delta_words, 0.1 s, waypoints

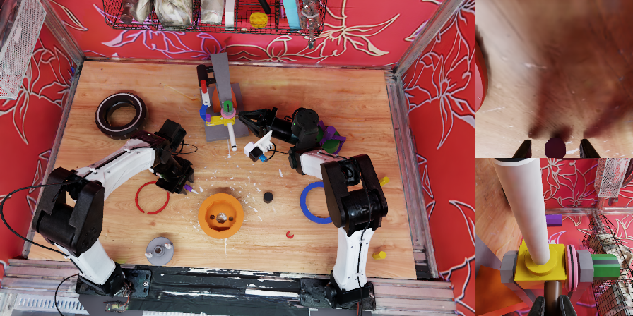R 12 744 431, -93 0 37, 1 -100 2, 14. L -160 873 263, 28 95 -16, 48 1 88, 35. Camera 890, -1 93 38, 100 1 0

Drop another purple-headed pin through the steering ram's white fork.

R up 1 away 1 tipaway 1 close 3 L right 0 tipnear 1 close 35
